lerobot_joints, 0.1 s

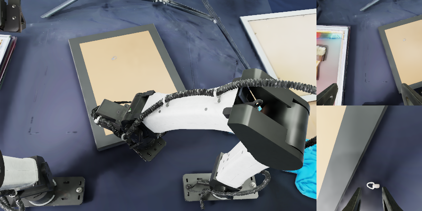R joints 65 91 46 -48 7 111, 114 -29 22, 10 -8 -99, -71 -71 -1, 32. L joints 13 77 98 -83 6 11, 277 276 319, 49 0 -87, 1 -100 0, 94. Camera -122 1 721, 46 -9 -88, -4 -100 8
{"right_j1.pos": 65.3, "right_j2.pos": 90.6, "right_j3.pos": 46.0, "right_j4.pos": -47.7, "right_j5.pos": 6.8, "right_j6.pos": 110.6, "right_grip.pos": 34, "left_j1.pos": 13.2, "left_j2.pos": 76.8, "left_j3.pos": 98.4, "left_j4.pos": -83.1, "left_j5.pos": 6.3, "left_j6.pos": 11.2, "left_grip.pos": 100}

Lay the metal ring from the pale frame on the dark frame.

{"right_j1.pos": 65.3, "right_j2.pos": 90.5, "right_j3.pos": 45.8, "right_j4.pos": -48.2, "right_j5.pos": 6.9, "right_j6.pos": 110.1, "right_grip.pos": 35, "left_j1.pos": 13.2, "left_j2.pos": 76.8, "left_j3.pos": 98.4, "left_j4.pos": -83.1, "left_j5.pos": 6.3, "left_j6.pos": 11.2, "left_grip.pos": 100}
